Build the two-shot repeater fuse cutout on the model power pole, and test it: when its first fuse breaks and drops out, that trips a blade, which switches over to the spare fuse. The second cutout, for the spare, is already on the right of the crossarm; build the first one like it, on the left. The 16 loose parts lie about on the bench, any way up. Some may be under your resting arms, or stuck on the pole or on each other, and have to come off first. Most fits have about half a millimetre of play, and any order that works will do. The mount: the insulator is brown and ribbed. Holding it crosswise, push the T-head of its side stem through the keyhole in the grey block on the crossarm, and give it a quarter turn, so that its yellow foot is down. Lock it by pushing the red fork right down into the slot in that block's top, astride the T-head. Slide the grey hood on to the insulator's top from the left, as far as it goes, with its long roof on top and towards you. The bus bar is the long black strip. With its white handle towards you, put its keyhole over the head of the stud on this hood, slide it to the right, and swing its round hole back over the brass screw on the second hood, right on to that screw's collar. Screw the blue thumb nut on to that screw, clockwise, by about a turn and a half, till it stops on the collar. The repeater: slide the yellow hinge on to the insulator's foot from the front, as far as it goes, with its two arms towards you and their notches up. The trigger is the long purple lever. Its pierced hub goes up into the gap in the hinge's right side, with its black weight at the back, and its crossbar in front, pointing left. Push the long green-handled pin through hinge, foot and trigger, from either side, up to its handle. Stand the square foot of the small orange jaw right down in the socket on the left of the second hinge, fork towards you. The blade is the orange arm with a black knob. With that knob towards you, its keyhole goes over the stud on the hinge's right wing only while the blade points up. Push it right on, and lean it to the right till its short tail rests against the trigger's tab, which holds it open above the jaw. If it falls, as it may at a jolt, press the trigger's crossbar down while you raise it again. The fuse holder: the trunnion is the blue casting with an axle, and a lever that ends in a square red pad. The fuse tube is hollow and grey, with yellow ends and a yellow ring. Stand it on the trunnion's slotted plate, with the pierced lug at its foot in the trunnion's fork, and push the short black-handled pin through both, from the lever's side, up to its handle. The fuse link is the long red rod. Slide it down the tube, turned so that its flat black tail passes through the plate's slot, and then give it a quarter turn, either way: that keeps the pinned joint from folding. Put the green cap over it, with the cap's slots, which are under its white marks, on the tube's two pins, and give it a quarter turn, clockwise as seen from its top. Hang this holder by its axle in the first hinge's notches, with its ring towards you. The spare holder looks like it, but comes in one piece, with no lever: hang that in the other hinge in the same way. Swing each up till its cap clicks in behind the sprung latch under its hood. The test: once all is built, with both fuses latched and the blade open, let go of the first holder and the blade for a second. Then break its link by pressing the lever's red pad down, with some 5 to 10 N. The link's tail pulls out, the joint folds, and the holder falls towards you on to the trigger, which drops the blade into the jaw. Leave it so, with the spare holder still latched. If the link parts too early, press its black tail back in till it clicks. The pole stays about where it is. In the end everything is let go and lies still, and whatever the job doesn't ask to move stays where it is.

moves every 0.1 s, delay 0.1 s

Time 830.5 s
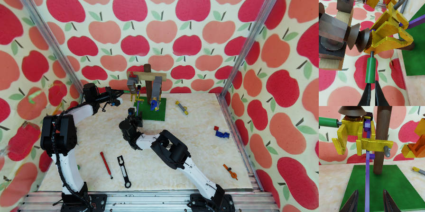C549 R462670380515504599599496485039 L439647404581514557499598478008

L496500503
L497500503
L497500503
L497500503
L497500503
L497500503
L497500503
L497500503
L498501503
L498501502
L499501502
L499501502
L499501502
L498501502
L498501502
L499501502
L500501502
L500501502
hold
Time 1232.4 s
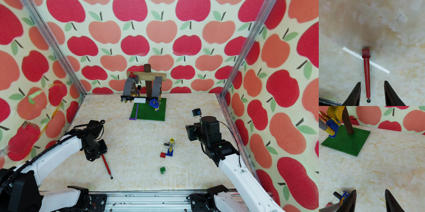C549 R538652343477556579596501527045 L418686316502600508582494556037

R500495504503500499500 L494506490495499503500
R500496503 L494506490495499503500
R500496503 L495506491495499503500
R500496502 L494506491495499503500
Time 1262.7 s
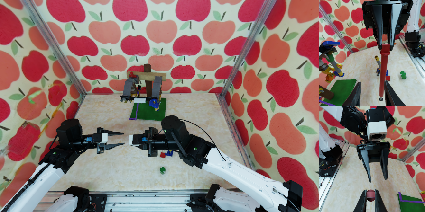C549 R471622304406531511500465594013 L460630313598515516510538408037

R523483509495512493490 L517507519495508496500
R524481513492511494490 L518503518497507495500
R525480516490511494490 L520499518500507494500
R527474523488512495490 L525506524498508494500
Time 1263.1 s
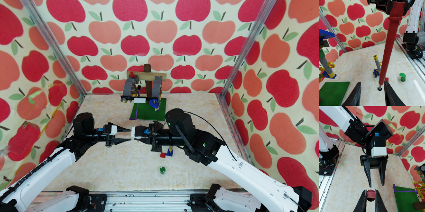C549 R478613309409536520509468594013 L467636322599514507503529404037

R519483514489508496490 L518505518498505495500
R515487514488505497490 L518505515499505495500
R513488516486503499490 L521506514500506495500
R514480525486503501490 L526515518497507495500
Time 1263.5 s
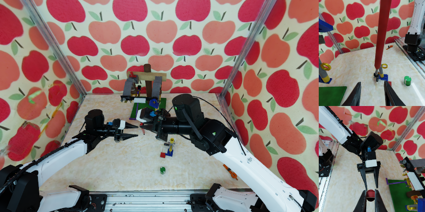C549 R482605317411539525516475595013 L473641329599512502500524403037

R511484515488502501490 L519513513497505496500
R518490512488503502490 L518513509498505495500
R525496513486505502490 L520512507499506495500
R533495521485508502490 L525521509497507495500
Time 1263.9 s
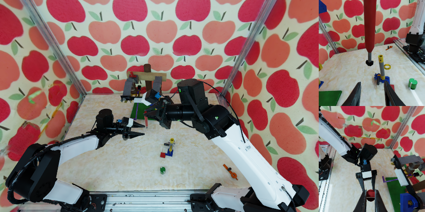C549 R487599325412539527522483596013 L480649334600509498496519402037

R524496515487506502490 L519518506497506496500
R524500510487506502490 L517519502497505496500
R529504508486508503490 L517519499498506495500
R537503513485511503490 L522527498497507495500
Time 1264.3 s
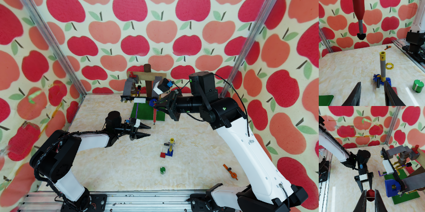C549 R495598332414540531530491595013 L486657336599508493492514401037

R527502509488508503490 L516521497497505497500
R525503504488507503490 L514521494497505497500
R527505503488508504490 L513520493498505496500
R536507505486511504490 L517531491496506496500
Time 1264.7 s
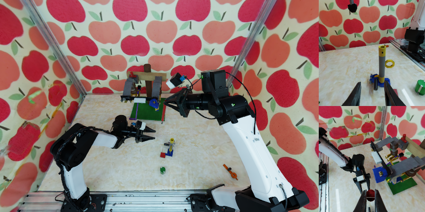C549 R506599337417541538542502591013 L492667336599505488488510401037

R527506502489509503490 L512527491496505497500
R526509497488509504490 L510524488497505497500
R529512495487510505490 L510521486498505496500
R535514495486512505490 L512528484497505496500
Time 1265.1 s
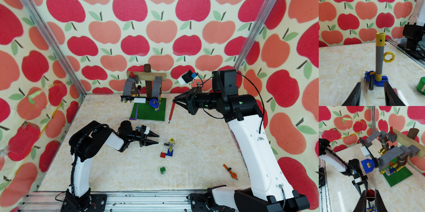C549 R516601341421542545553510584013 L497677334599502483483505402037

R538516494486514505490 L517523483496504498500
R537518491486514506490 L520510487498502498500
R532518489487513506490 L520496493
R530522489487514505490 L512495498
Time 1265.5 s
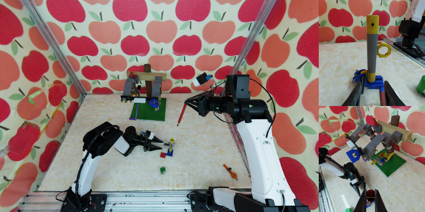C549 R530606342428545553566520572013 L503682329597501478478503403037

R528525489488514504490 L504501500
R525526490488514504490 L499504501
R524529492490515501490 L498504500
R524534495491516499490 L498504500
